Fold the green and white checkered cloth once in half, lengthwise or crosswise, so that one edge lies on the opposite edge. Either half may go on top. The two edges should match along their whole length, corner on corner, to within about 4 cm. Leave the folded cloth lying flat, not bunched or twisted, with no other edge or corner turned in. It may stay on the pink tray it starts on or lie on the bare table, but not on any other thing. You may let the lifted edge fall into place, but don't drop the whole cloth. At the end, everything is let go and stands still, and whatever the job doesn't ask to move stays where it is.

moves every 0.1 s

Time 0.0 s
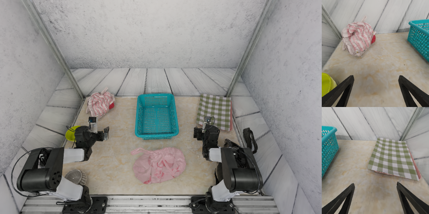C549 R565701383510544589599492492092 L406699383507543590600502491091

R499503515496503496487
R499506529493505492487
R499504535492506491493
R500503538492507489488
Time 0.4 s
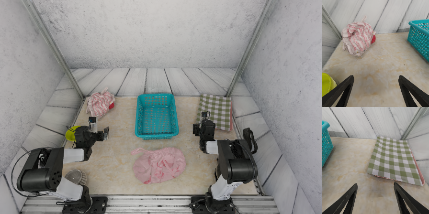C549 R564703391515549586599486490077 L406699383507543590600502491091

R503505537490509487488
R503507533490509488493
R503509533488509487487
R505509533487510486487
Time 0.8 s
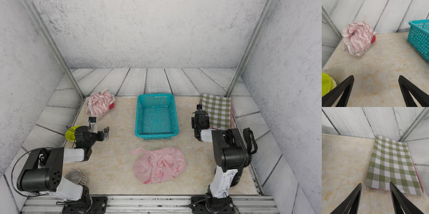C549 R564704403527554580596475485059 L406699383507543590600502491091

R504509531488509487493
R503510530488509486495
R504512530486509485500
R503510528487508486500
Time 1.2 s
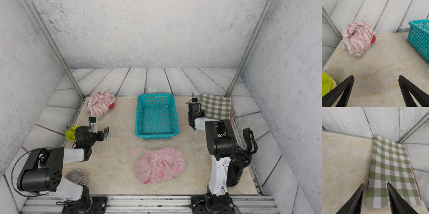C549 R563707416539558572591463481051 L406699383507543590600502491091

R503510529487509486500
R504510525487509486500
R503510525487509487500
R503509512489506490500
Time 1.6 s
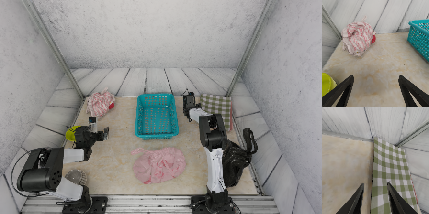C549 R563708428549559564585452479051 L406699383507543590600502491091

R504508507490506491492
R504507506491505491492
R502505511493505492495
R500506508493505493500
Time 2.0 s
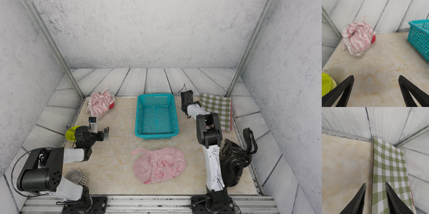C549 R564709432554560559582446479043 L406699383507543590600502491091

R500506505493504493500
R501505504494504494500
R501505503495504494500
R501505504495504495500
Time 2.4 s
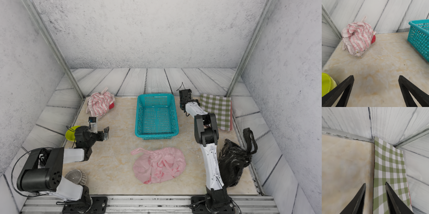C549 R564710435558560554579441481043 L406699383507543590600502491091

R500504504496504495500
R500504501497503496500
R501503497497503497500
R501503496498503497500
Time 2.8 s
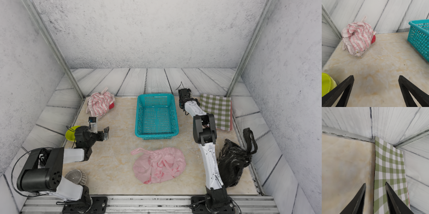C549 R564711436560561552577439482043 L406699383507543590600502491091

R500502498499503498500
R500502499500502498500
R500502499
hold
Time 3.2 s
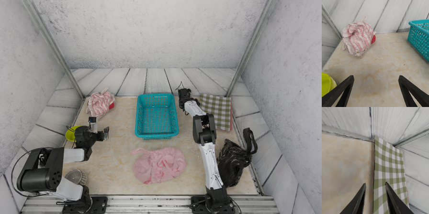C549 R564711436561560551577439481043 L406699383507543590600502491091

hold
hold
hold
R500498501
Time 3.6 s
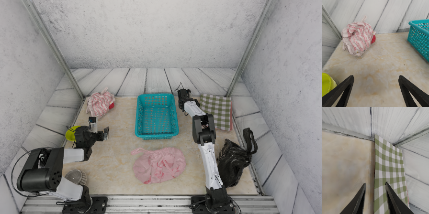C549 R564712436562560550576438481043 L406699383507543590600502491091

R500498501
hold
hold
hold
R507507507500501500500
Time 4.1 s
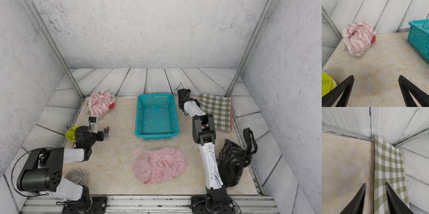C549 R564711436562560551576438480043 L406699383507543590600502491091

R514514514
R519519515
R521523509
R521517505
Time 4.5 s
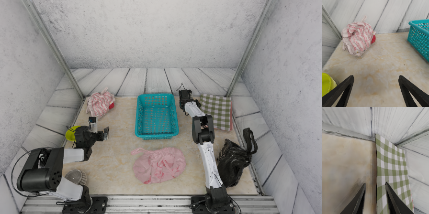C549 R568717439564559549575437479043 L406699383507543590600502491091

R517509505
R511502505
R509502503
R506503501
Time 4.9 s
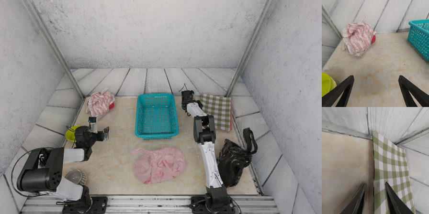C549 R571719440564558550574437478043 L406699383507543590600502491091

R504501501
R504501499498498501460
R503502499498498501460
R503502499498499501479
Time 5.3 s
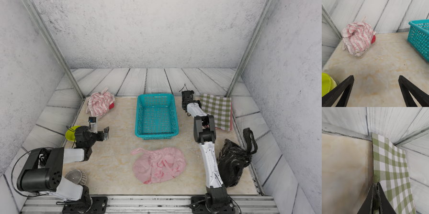C549 R572719441564558550574437477009 L406699383507543590600502491091

R502503499498498502491
R501489499501498510491
R499476499503498518491
R501465497505498525491
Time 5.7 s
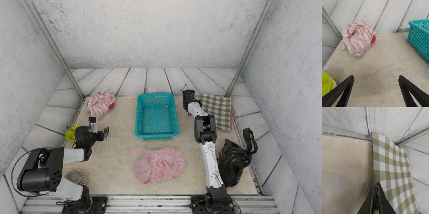C549 R572719441562560550577440477009 L406699383507543590600502491091

R503455496507498529491
R502459497507499522491
R499469499506499515491
R495483499503498509491
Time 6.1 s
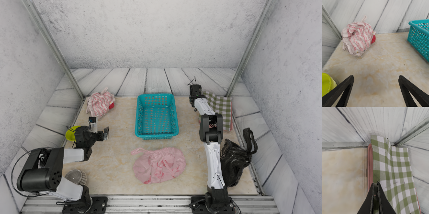C549 R575709441549569554587459473009 L406699383507543590600502491091

R493493497500498506491
R495492497500498504491
R496490498501498503491
R497489499501498502491
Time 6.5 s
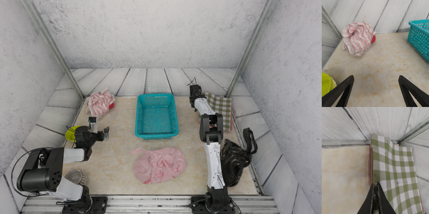C549 R573711439546572553589462474009 L406699383507543590600502491091

R498488500
R500487502
R500491501
R501497501
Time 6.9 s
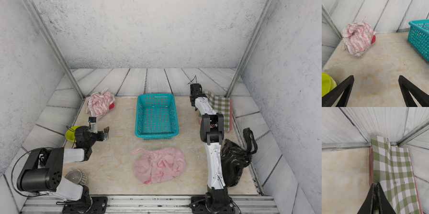C549 R573707440544571555590464474009 L406699383507543590600502491091

hold
R501502500
R501502500
R501502500
R501502500
R501502500
R501502500
R501502500
R501502500
R501502500
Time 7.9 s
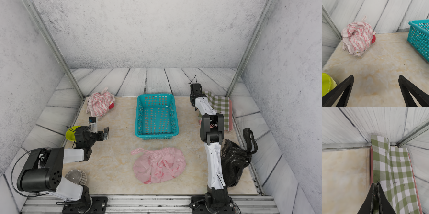C549 R573707440544571555590464474009 L406699383507543590600502491091

R509492497503500508492
R517482494505500516492
R527472492508500523492
R536461494512502527492
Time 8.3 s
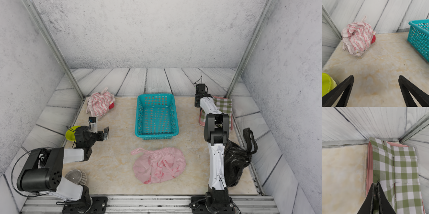C549 R579705436535576555594476474009 L406699383507543590600502491091

R525467498511502521492
R520478497510500522492
R516487496509498524492
R517492493509497528492
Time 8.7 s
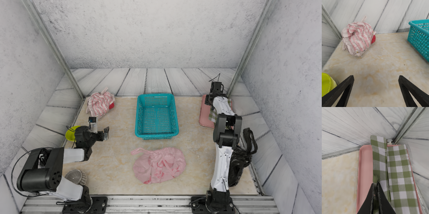C549 R588699434523577560595494470009 L406699383507543590600502491091

R525487494511498530492
R530490492511499531492
R528493493511498531492
R519496495512497531492
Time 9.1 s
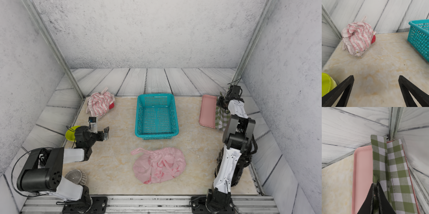C549 R604699429502575566591526468009 L406699383507543590600502491091

R512498497513496531492
R499502502513496531492
R490504505512496532492
R477505510512496532492
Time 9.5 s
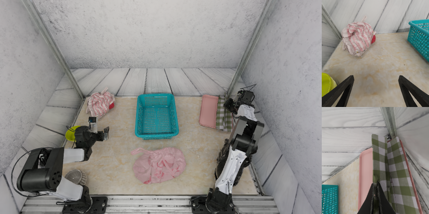C549 R608698427484565575580553472009 L406699383507543590600502491091

R470509513511496532492
R469512512509497532492
R472512512508498531492
R477510510507498525492
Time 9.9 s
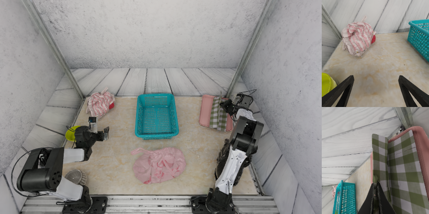C549 R601700429468551580562575477009 L406699383507543590600502491091

R480508509506497523492
R482507508506497521492
R482508508506497520492
R484510505504497517492
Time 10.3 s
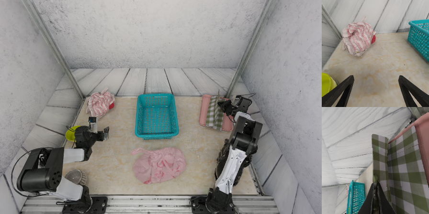C549 R598699431461539583548586482009 L406699383507543590600502491091

R484510505504497518492
R483509505505497520492
R484510505505497520492
R486511504504497515492
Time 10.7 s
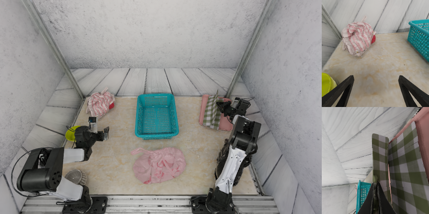C549 R596700432456529585534593486009 L406699383507543590600502491091

R489509504502497510492
R491507503502497506492
R492507502501497504492
R493510502500497503492
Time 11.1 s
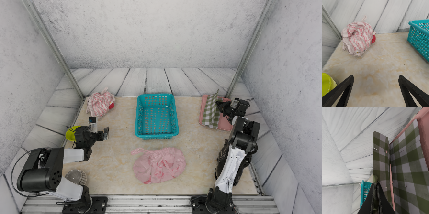C549 R595699432454524586529595489009 L406699383507543590600502491091

R493512501499497503492
R494512501499498502492
R496508501
R497501501
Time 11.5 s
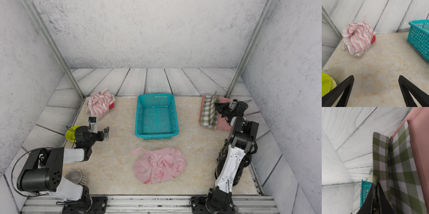C549 R593702432452524585527595488009 L406699383507543590600502491091

R499498500
R500498500
hold
hold
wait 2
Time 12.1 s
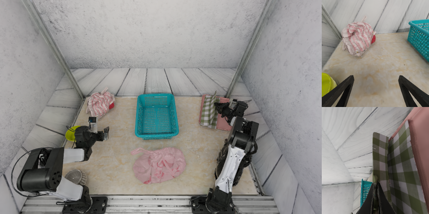C549 R593702432452524584527595488009 L406699383507543590600502491091

R500499500500500500524
R500499500500500500524
R500499500500500500518
hold
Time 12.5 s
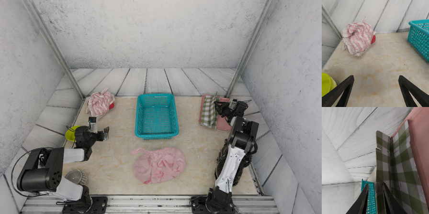C549 R593702432452524584527596488031 L406699383507543590600502491091

hold
hold
R504498499498500492500
R508498497495500483500
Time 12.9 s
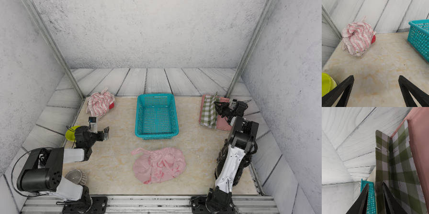C549 R593703432452526584529595487031 L406699383507543590600502491091

R514495494493500476500
R518489491493500472500
R519480486493500469500
R520475483493501468500
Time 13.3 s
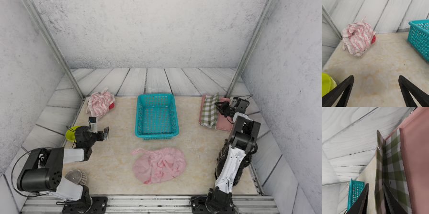C549 R596703430459543580551584481031 L406699383507543590600502491091

R516469477492501468500
R512465472492501468500
R503460466491500468500
R495457462491500468500
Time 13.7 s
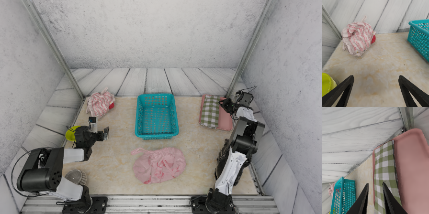C549 R599691424474557578573565477031 L406699383507543590600502491091

R494473469492500477500
R498491477492501485500
R505507485493502492500
R506513487493502496500
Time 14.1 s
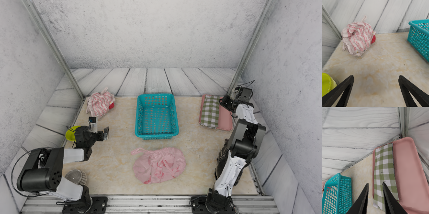C549 R596685420482563576582553476031 L406699383507543590600502491091

R505509489495501498500
R504506491496501498500
R503504493497501499500
R502500496
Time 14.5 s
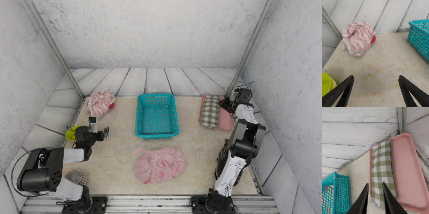C549 R597688418483566573582550474031 L406699383507543590600502491091

R502497498
R501495499
R501495500
R501495500
R501495500
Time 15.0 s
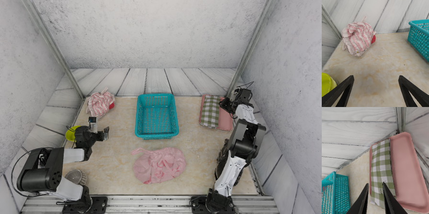C549 R597688418483567573582550473031 L406699383507543590600502491091

R500496500
R500497500
hold
hold
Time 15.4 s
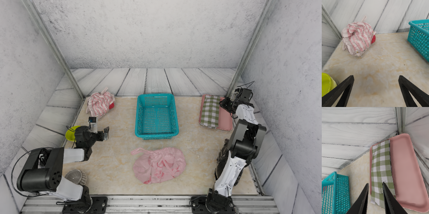C549 R597687417483566573582550474031 L406699383507543590600502491091

hold
hold
hold
hold
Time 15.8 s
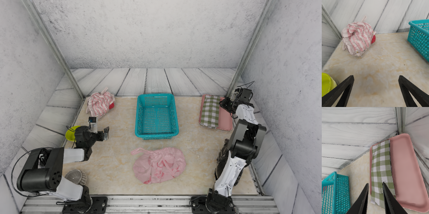C549 R597687417483566573582550474031 L406699383507543590600502491091

hold
hold
hold
hold
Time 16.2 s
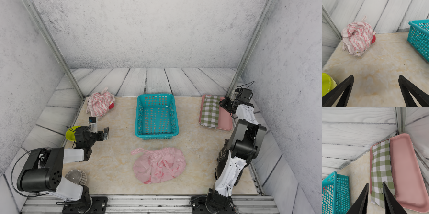C549 R597687417483566573582550474031 L406699383507543590600502491091

hold
hold
hold
hold
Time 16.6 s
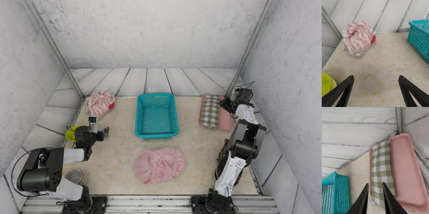C549 R597687417483566573582550474031 L406699383507543590600502491091

done
